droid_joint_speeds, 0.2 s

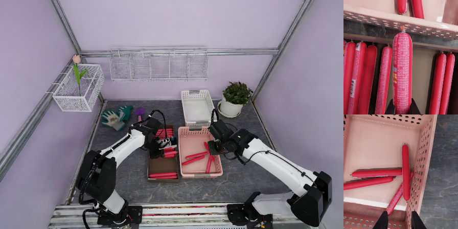R joints 37 77 67 -60 11 26, 256 -151 156, 39 6 -92, 15 -99 0, 28. L joints -26 93 66 -53 21 52, 258 108 88, -1 -40 -92, -98 -17 9, 16. Camera -113 67 870, 64 -1 -77, -2 -100 0

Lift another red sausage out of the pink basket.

[0.11, 0.09, 0.06, -0.10, 0.15, -0.11, 0.70, -0.10, -0.08, -0.07, 0.04, -0.16, 0.19, 0.89]
